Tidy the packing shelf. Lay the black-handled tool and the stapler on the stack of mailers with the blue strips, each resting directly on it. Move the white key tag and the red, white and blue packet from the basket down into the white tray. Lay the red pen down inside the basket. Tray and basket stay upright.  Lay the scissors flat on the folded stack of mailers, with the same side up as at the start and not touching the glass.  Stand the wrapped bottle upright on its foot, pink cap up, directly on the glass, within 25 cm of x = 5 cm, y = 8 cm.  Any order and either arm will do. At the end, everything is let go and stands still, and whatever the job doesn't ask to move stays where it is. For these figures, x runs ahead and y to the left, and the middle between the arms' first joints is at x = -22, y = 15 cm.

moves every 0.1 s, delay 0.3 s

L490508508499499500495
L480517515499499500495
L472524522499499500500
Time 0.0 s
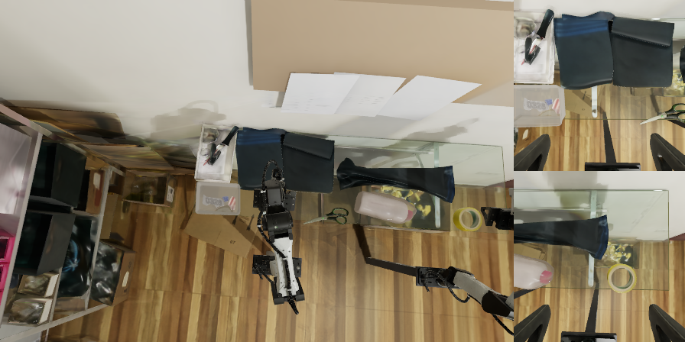C579 R710798267502588547600501493094 L515799284503589546600501492094

L478520521
L480516524502502499495
L479516526503502499495
L474520528502501499500
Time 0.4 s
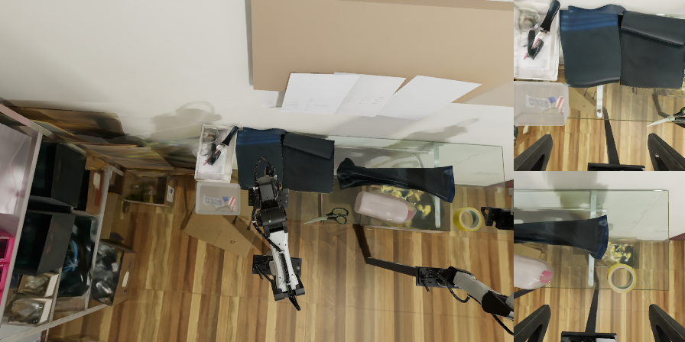C579 R710798267502588547600501493094 L508804286501591542600501496090

L480518524
L480518524501502500495
L478518525502502500495
L473522527501501499500
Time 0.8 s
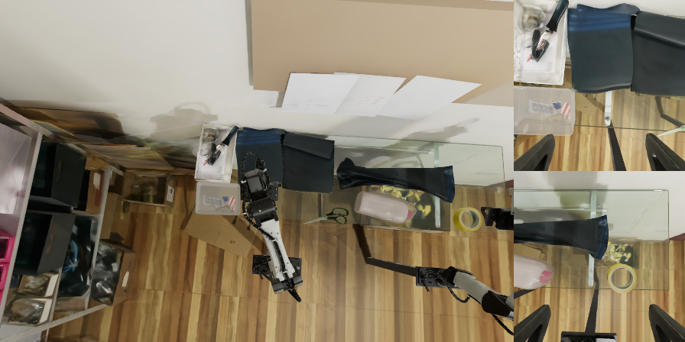C579 R710798267502588547600501493094 L501810292500591542600501498085

L478518522
L478518523501501499495
L477517524502502499495
L472519528502501500500
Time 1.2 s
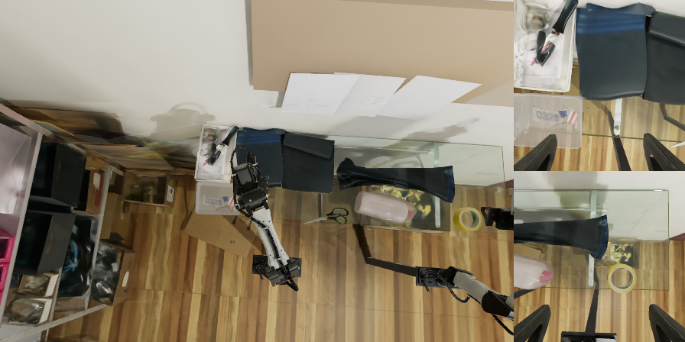C579 R710798267502588547600501493094 L494816298500591540600501499081

L477513524503501500500
L476509527504501501495
L474507528505501501495
L469511532505500501500
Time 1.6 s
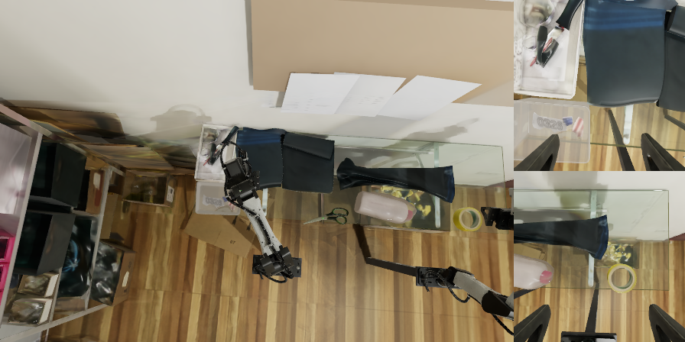C579 R710798267502588547600501493094 L487825303501593537600499500077

L475511526504501500500
L475511525503501500494
L474510527504501500494
L469513531504500500500
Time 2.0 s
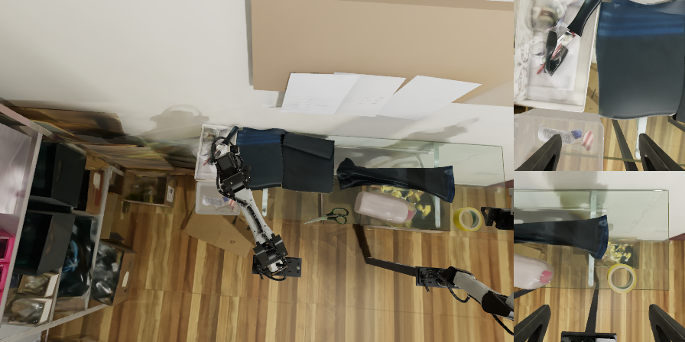C579 R710798267502588547600501493094 L478833310500593536600499502072

L475512524
L475514524502500500495
L474513525502500500495
L470515528
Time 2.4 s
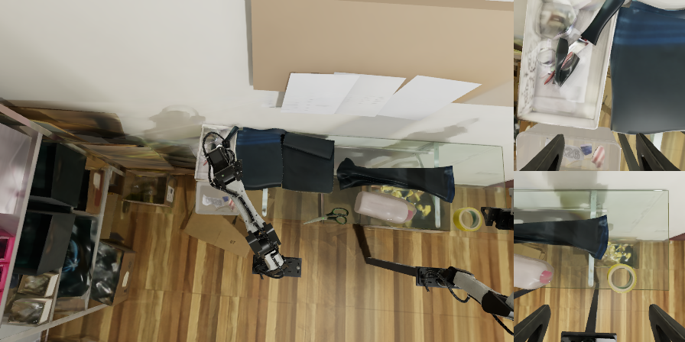C579 R710798267502588547600501493094 L470839317499593535600499504067

L475515521
L479514517501500499495
L482510516501501499495
L483508516
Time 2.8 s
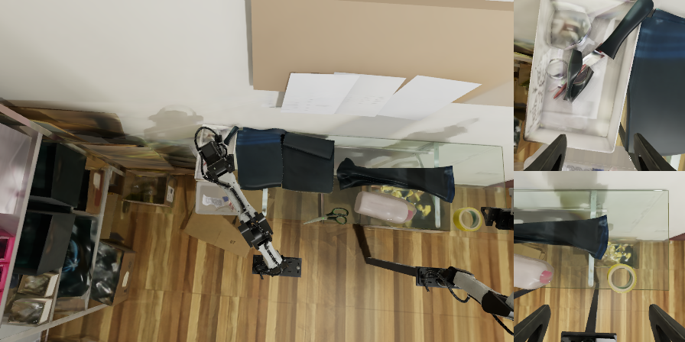C579 R710798267502588547600501493094 L462845324498594535600500506063

L487509511
L491510506498501498500
L494509503498500497500
L495508502498500497500
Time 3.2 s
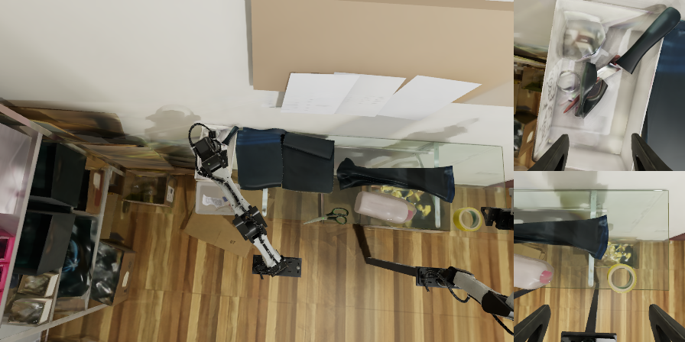C579 R710798267502588547600501493094 L456848329497593537600501506059

L495508501498500497500
L494509501498500497500
L494509501498500497500
L496508499497501497500
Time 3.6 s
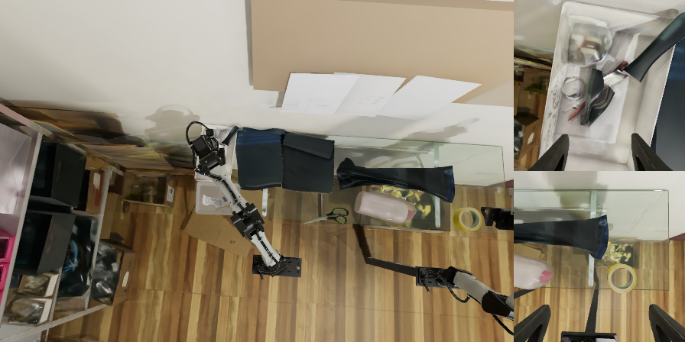C579 R710798267502588547600501493094 L453850332496593537600501507059

L499507498497501497500
L501505496498501497500
L502505495498501497500
L501505496498501497500
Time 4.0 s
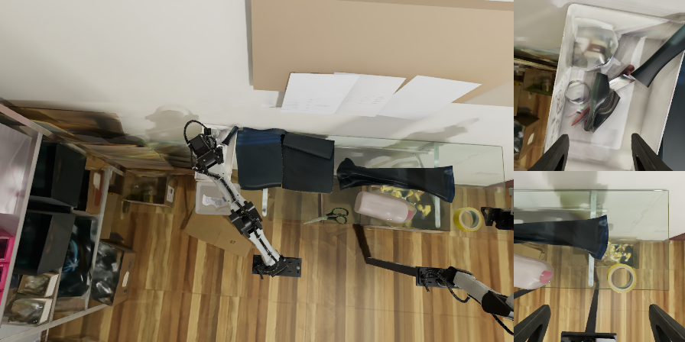C579 R710798267502588547600501493094 L451852333496593537600501507059

L501505496498501497500
L501504496498501497500
L502503498
L502501500
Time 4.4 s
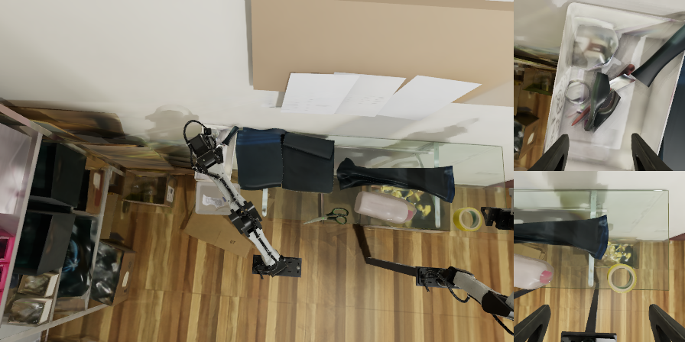C579 R710798267502588547600501493094 L451852333497593536600501507059

L502499501
hold
hold
hold
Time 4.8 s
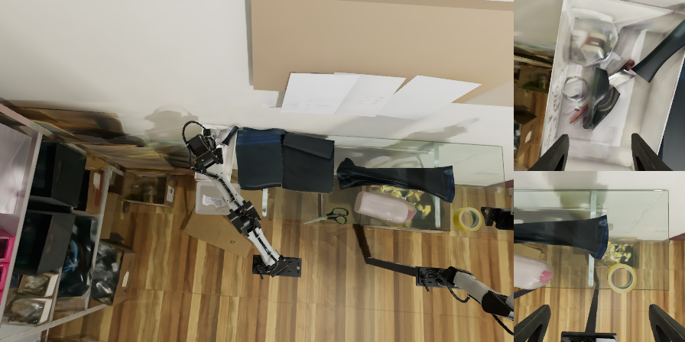C579 R710798267502588547600501493094 L451853332499594535600499507059

hold
L500506503500507503500
L500512505500514505500
L500517508499520507500
L500519510499523508500
L499518511500524509500
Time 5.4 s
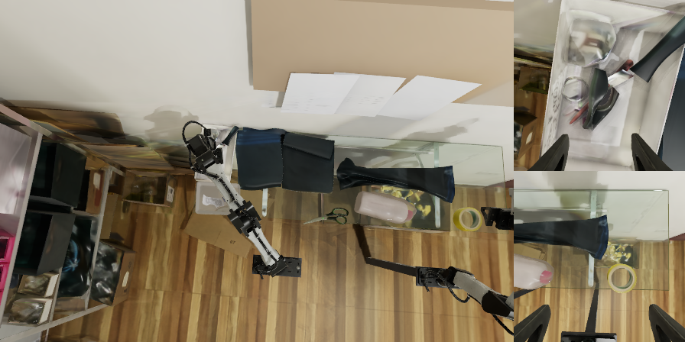C579 R710798267502588547600501493094 L451853332499594535600499505059

L499515510501525509500
L499514510502519508500
L499515510503513506500
L499515509504507504500
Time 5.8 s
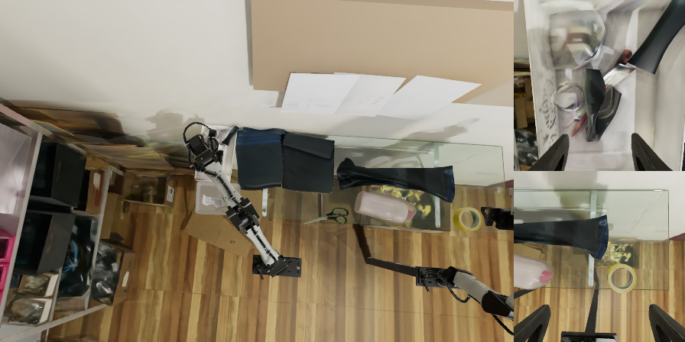C579 R710798267502588547600501493094 L451860333502595531598504483059

L501518507502505502500
L502516506502503502500
L501512507503502502500
L502514505
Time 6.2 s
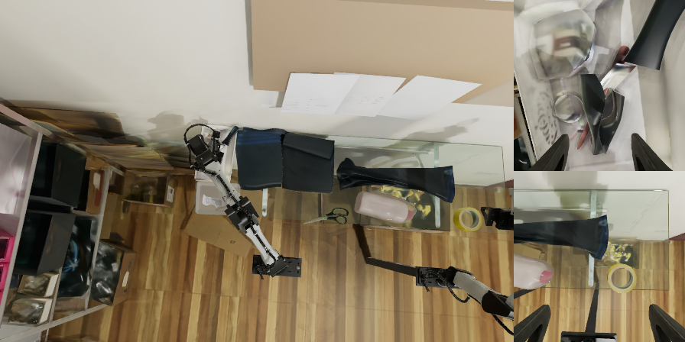C579 R710798268502588547600501493094 L451863334501595532596508472059

L502512505
L502511506502502502500
L502508505502502501500
L503507504
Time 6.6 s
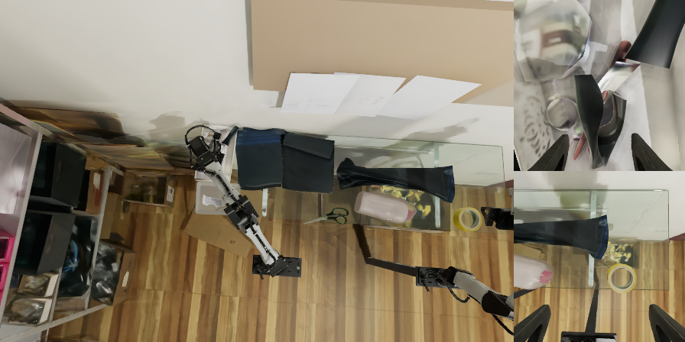C579 R710798268502588547600501493094 L451868334502595532595509470059

L504507503
L504507503
L504506503
L504506503
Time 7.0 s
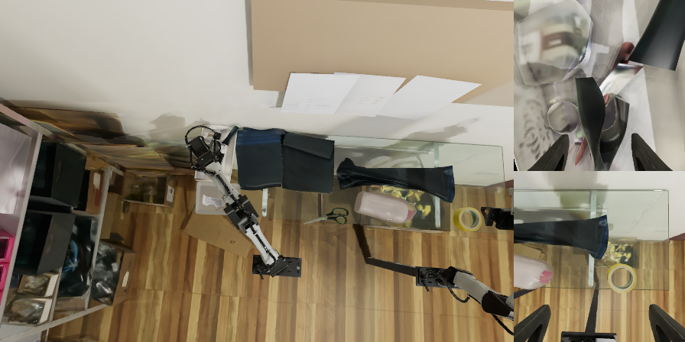C579 R710798268502588547600501493094 L450869334501594533595510469059

L503505502
L503503502
L502499503
L501498502
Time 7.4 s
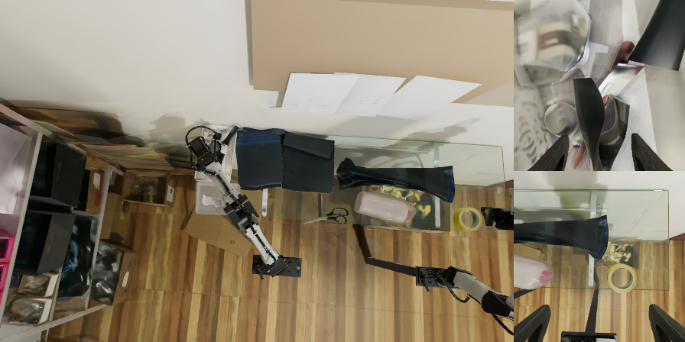C579 R710798268502588547600501493094 L450870334501594533595510469059

L500498501
L499498500
L499498499
L499498499
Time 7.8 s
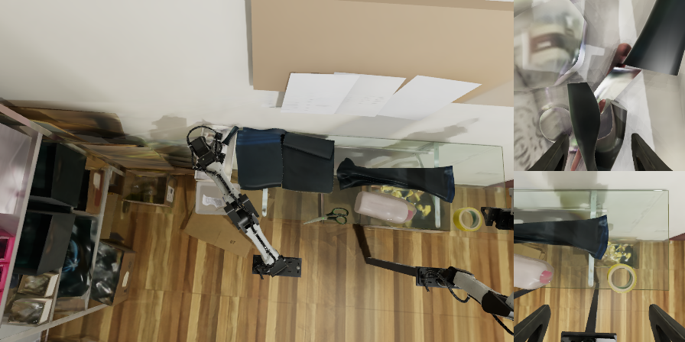C579 R710798268502588547600501493094 L451871335501594533594510468059

L499498499
L499498499
L499498499
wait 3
L500498500500500501460
L500498500500500501460
L500499499500500500460
L499500498499499500467
L500500498499499500467
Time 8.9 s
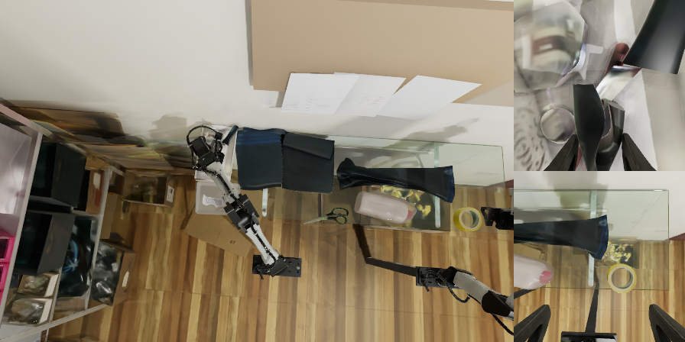C579 R710798268502588547600501493094 L451870335502594534594510468037

L500500498499499500467
L500493496
L499486494
L501470489
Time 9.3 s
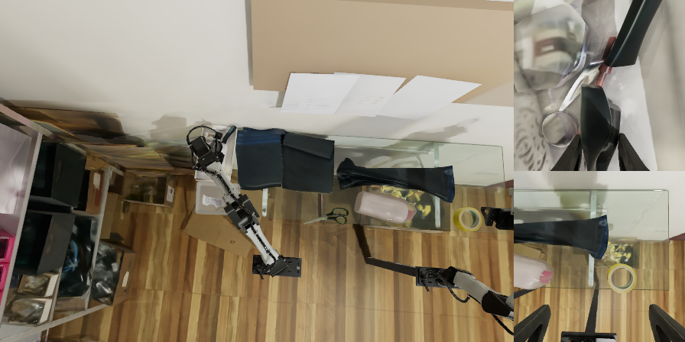C579 R710798268502588547600501493094 L451870336501594534594510468034

L503454486
L506435481
L505417481502500502490
L501424488504500504490
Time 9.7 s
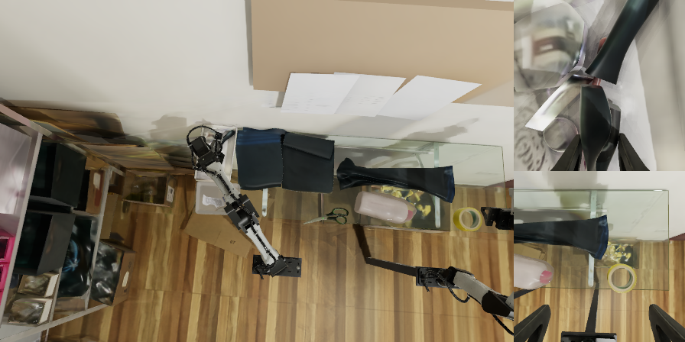C579 R710798268502588547600501493094 L452870335502594533594509468034

L498441492505499504490
L498464493503499503490
L498479493
L497481494
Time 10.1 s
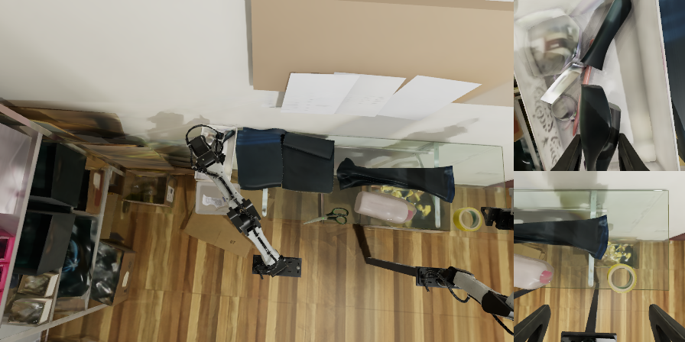C579 R710798268502588547600501493094 L454856331503595532594508467034

L497481495
L496481497502499502490
L496481499503499502490
L497484501503500502490
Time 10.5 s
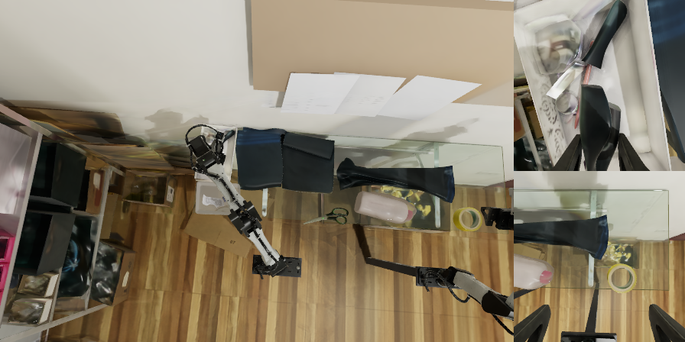C579 R710798268502588547600501493094 L454854330503595532594508467034

L498490502
L499496502
hold
L500503501
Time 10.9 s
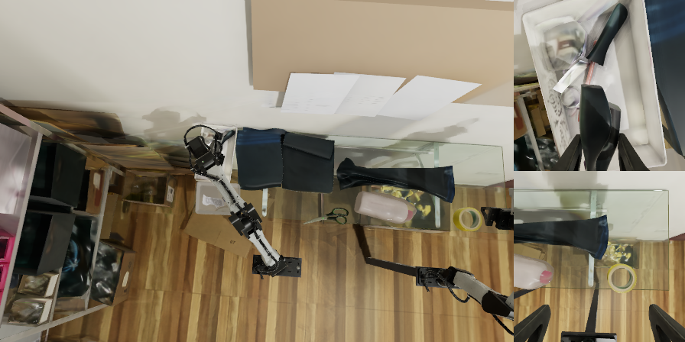C579 R710798268502588547600501493094 L454850329502594533594509468034

L500503501
L500503501
L500503501
L500503501
L500503501
L500503501
L500503501
L500503501
L515504497499497498490
L530505493498495496490
L538506490497493494490
L544499494499491495490
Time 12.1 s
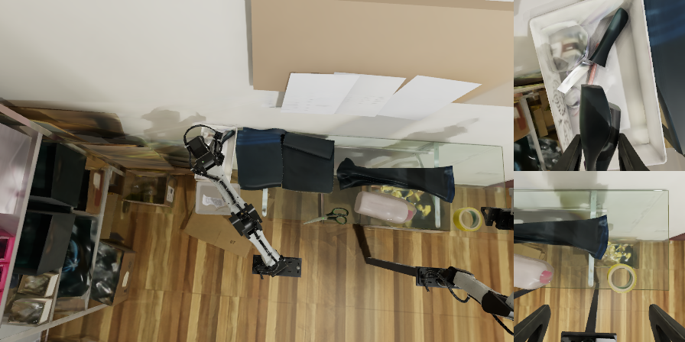C579 R710798268502588547600501493094 L454849329501594534594510468034

L544495498501490496490
L540497497501489496490
L539499495501488495490
L539502494500488495490
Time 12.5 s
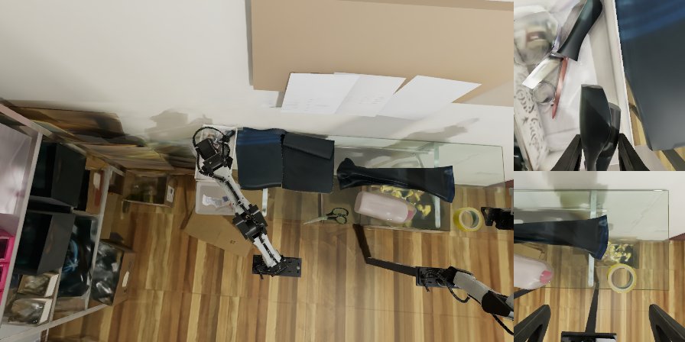C579 R710798268502588547600501493094 L465851324506596528596502471034

L539504493499488494490
L540509494500488494490
L537513495500488495490
L533516494500489495490
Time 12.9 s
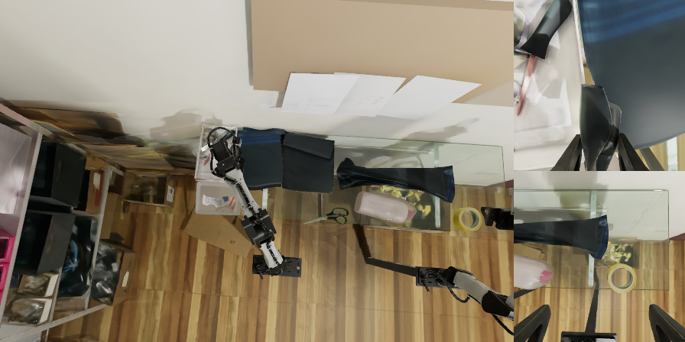C579 R710798268502588547600501493094 L478851321509596527598496479034

L521518499501492497490
L511519501502494498490
L505518502503495499490
L504517502503497500490
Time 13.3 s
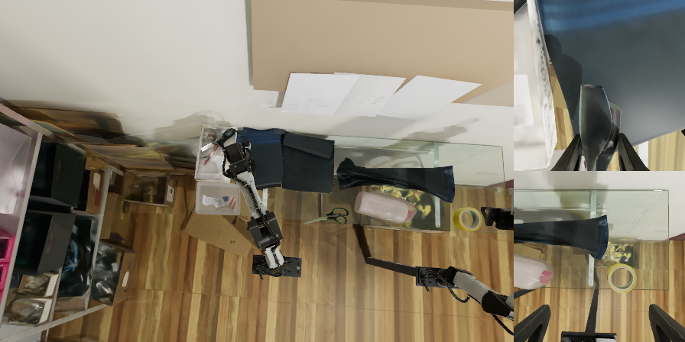C579 R710798268502588547600501493094 L489855318512596525599491487034

L504515502502497500490
L505513502
L505513501
L506515499
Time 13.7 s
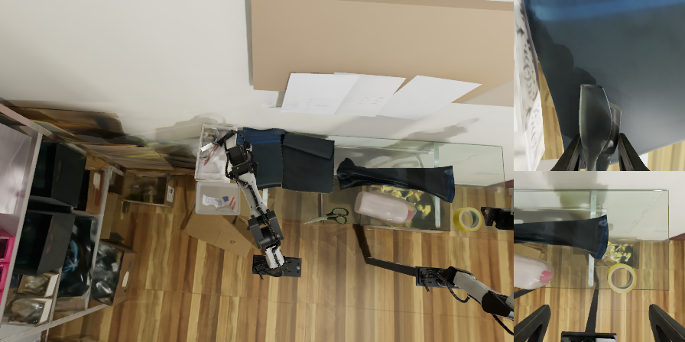C579 R710798268502588547600501493094 L490860318512596526599490490034

L506516498
L506515499
L506513499
L506512499
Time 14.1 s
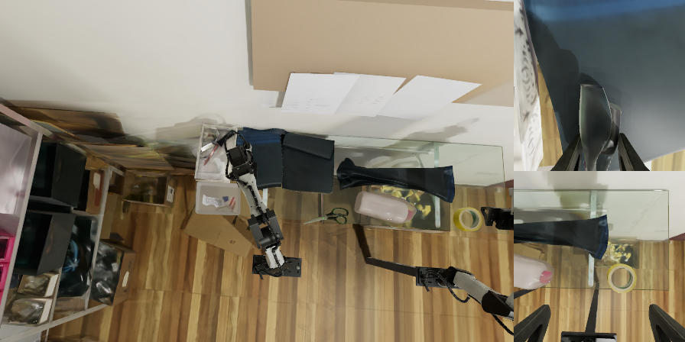C579 R710798268502588547600501493094 L490862319511595527599491491034

L506512498
L507512497
L507512497
L507512497
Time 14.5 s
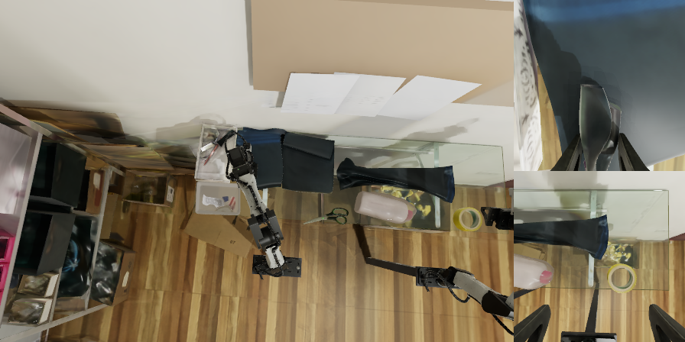C579 R710798268502588547600501493094 L490863319511595528599491491034

L505509497
L502505499
L500504499
L500503499
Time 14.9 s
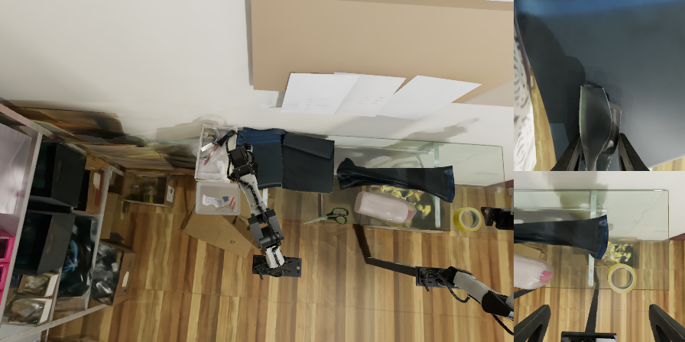C579 R710798268502588547600501493094 L491864319511595528599491491034

L501503499
L501503498
L500502498
L500502498
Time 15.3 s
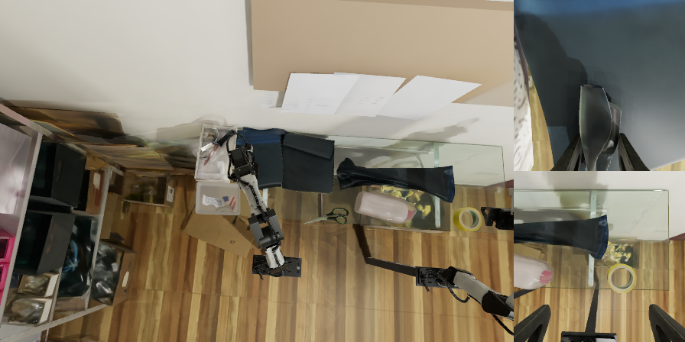C579 R710798268502588547600501493094 L491865319511595528599491492034

L501502498
L501502498
L500502498
L500502498
L501502499
L500502499
L500502499499501500526
L500502498499501500526
L500502499499501500522
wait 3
L500490500
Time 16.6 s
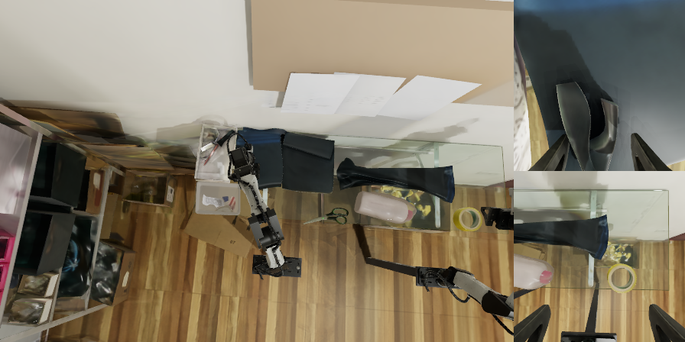C579 R710798268502588547600501493094 L492866318511595528599490492058

L499480500
L496460503
L493441507
L486445513506505502500
L482461512508510502500
L477484513509515503494
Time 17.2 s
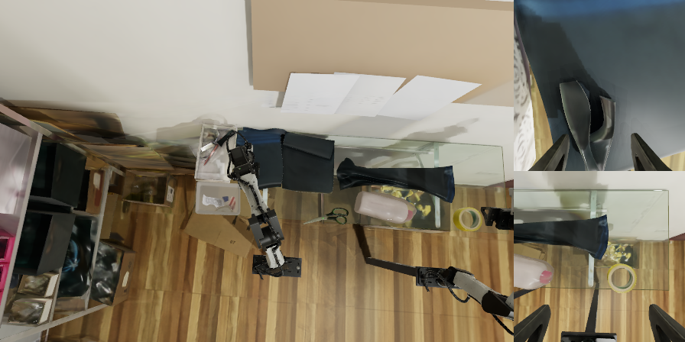C579 R710798268502588547600501493094 L491861319512596527599490491058

L470493519511518503494
L476498519510515502500
L475498525512516502495
L473494532516518503495
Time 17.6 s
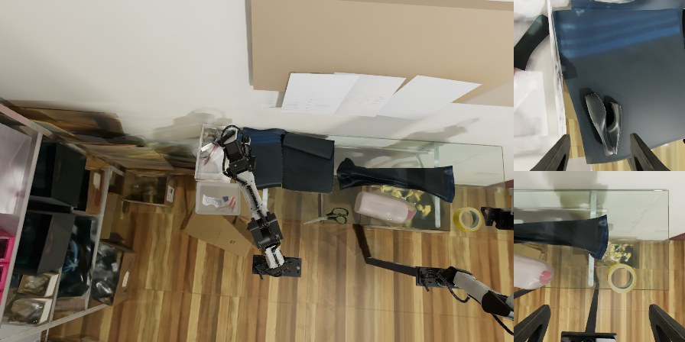C579 R710798268502588547600501493094 L486850325510593534598496481054

L476490532516515503500
L472491532517516504500
L471492534517518504500
L475491531516515503500
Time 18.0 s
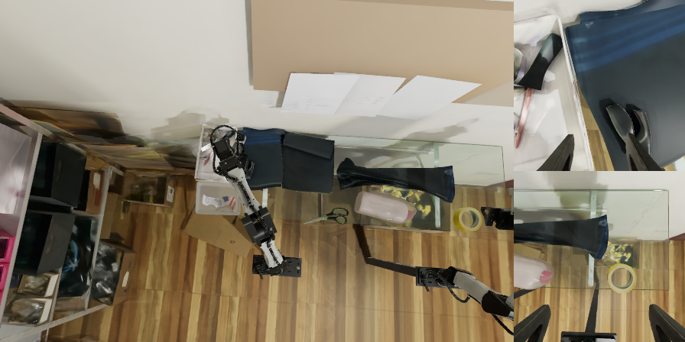C579 R710798268502588547600501493094 L480852329514592537595499468049

L474493529516515503492
L477493525515515502492
L476491528516515503500
L483492519512511501500
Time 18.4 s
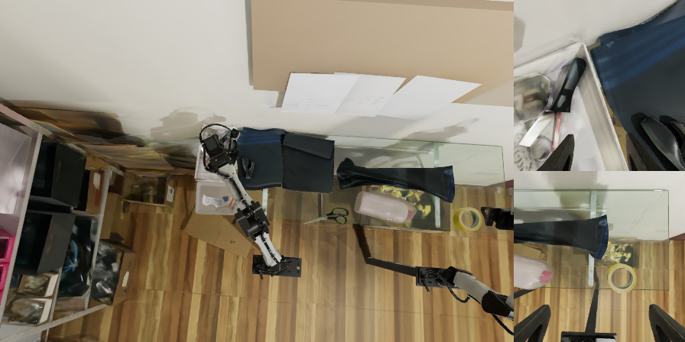C579 R710798268502588547600501493094 L470853338517587547589507454047

L487493513509510500500
L490493512508509500500
L490493511508509499500
L491496507506507498500
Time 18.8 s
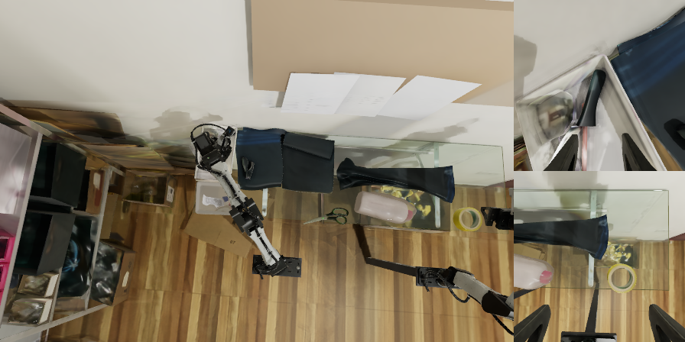C579 R710798268502588547600501493094 L464853346519582554582516446041

L492498504505506498500
L493498503504506498500
L493497504504506497500
L493496505505505497500
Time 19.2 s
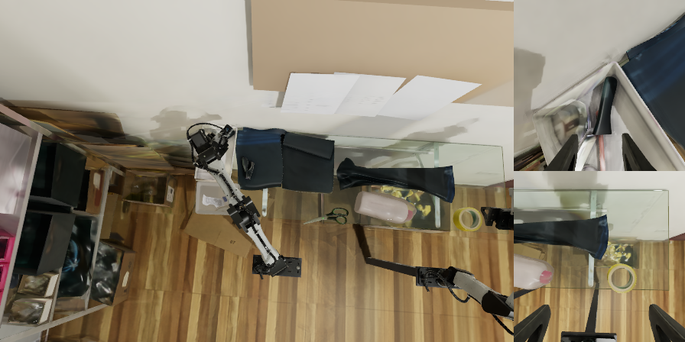C579 R710798268502588547600501493094 L461853350521579558578522441041

L495498501503504497500
L498499497502503496500
L498497497502502496500
L499497497501501496500
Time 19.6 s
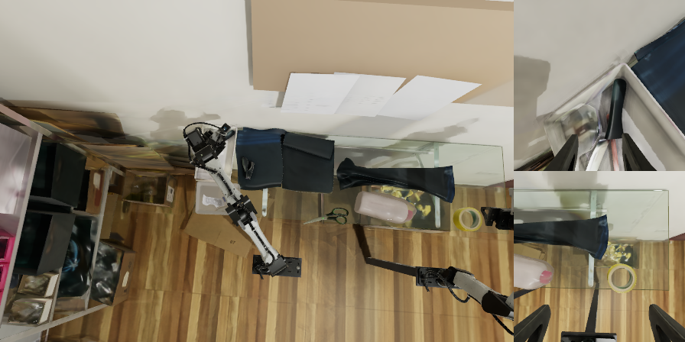C579 R710798268502588547600501493094 L458853353523577560574526438041

L498497497501501496500
L498497498502501497500
L498498497501501496500
L498499497501500497500
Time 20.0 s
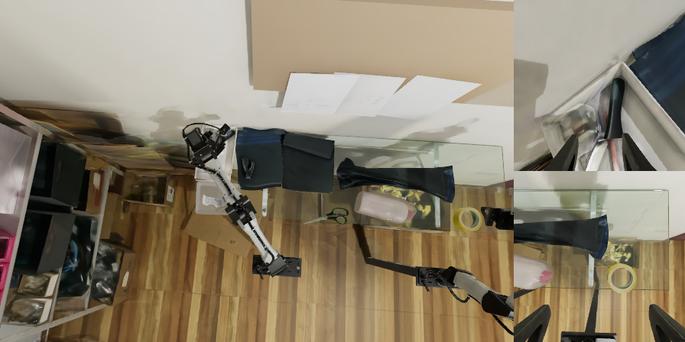C579 R710798268502588547600501493094 L458853352524577559573526437041

L499499498
hold
L502498500
L501496501
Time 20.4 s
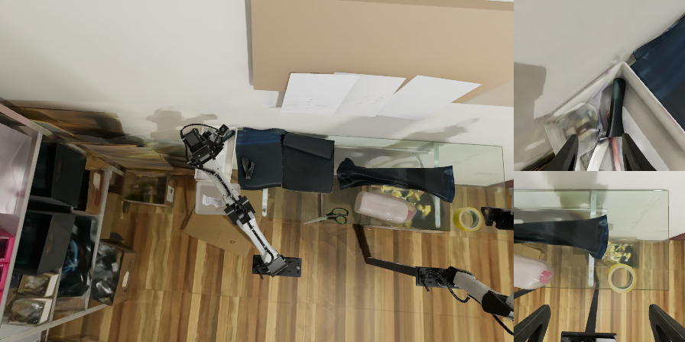C579 R710798268502588547600501493094 L457852352526576560573525437041

L501496502
L500494502
L499492503
L500492503
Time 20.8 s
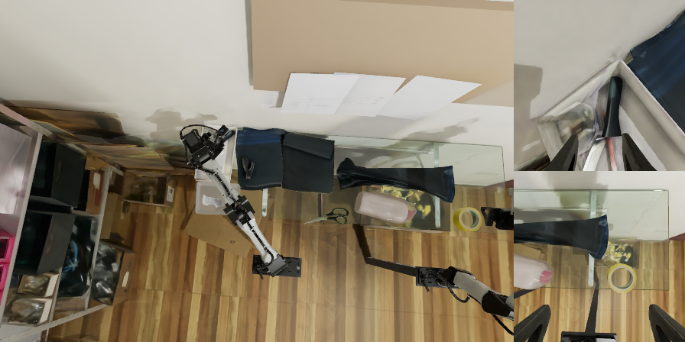C579 R710798268502588547600501493094 L458854351528576559574522437041

L506504509503502504500
L511516516504504507500
L514521520504506509500
L511510522506505510500
L505507518506504510500
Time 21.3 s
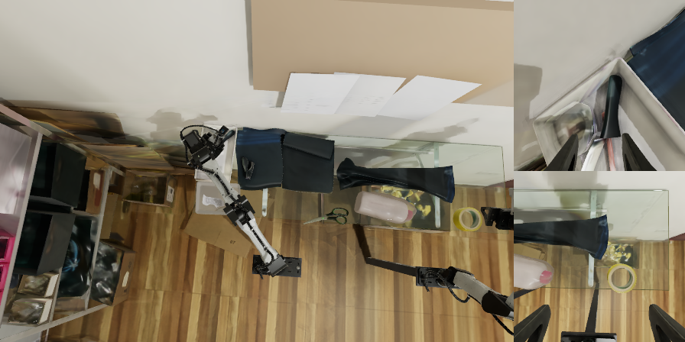C579 R710798268502588547600501493094 L458857351528576558574522436041

L499512510504502508500
L496512507503500507500
L495507507503500507500
L493503507503500507500
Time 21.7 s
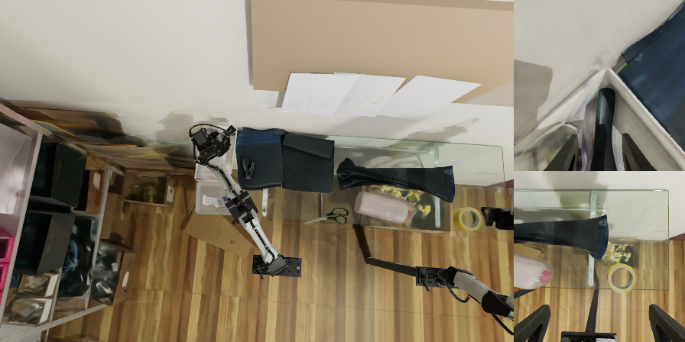C579 R710798268502588547600501493094 L464865355530576558569525432041

L494500507503500507500
L496503505502500506500
L498507504501500505500
L498506504501500505500
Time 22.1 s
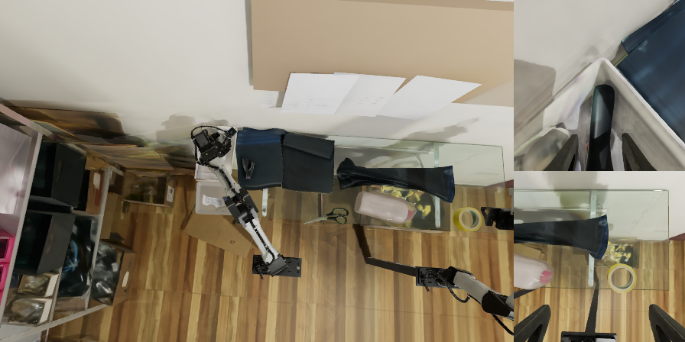C579 R710798268502588547600501493094 L464869356528575559569528433041

L498504505502500505500
L499503504501500505500
L499500504501500504500
L499501503500500504500
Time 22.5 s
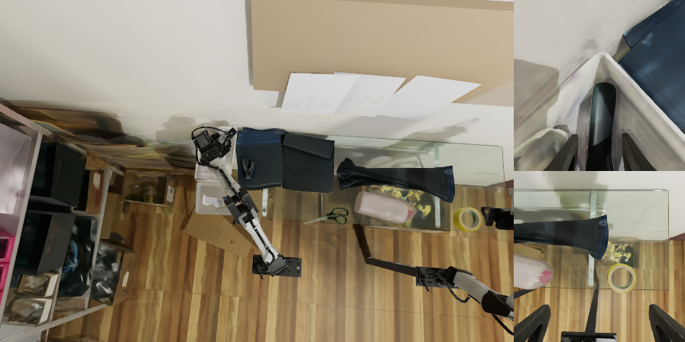C579 R710798268502588547600501493094 L464872356527575560568529433041

L500501502499500504500
L500501502499500504500
L500501502499500504500
L500501501499500503500
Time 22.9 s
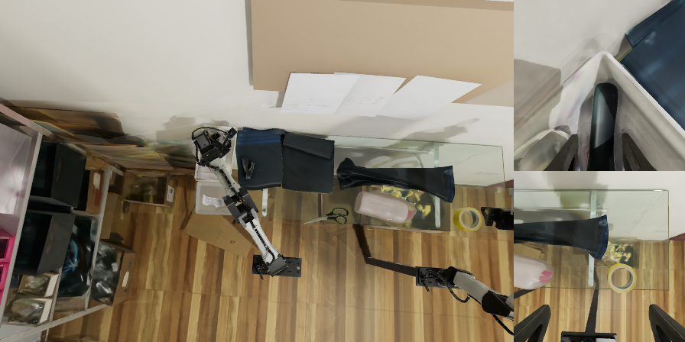C579 R710798268502588547600501493094 L463872357527574561568530433041

hold
hold
hold
hold
hold
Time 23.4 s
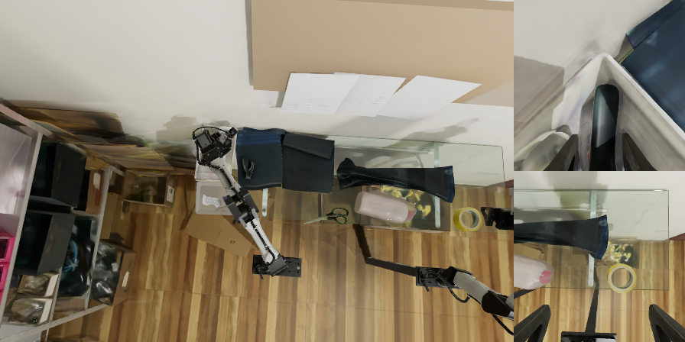C579 R710798268502588547600501493094 L463872357525575561567532433041

hold
L499501499500500500460
L499501499500500500460
L500500500500500499471
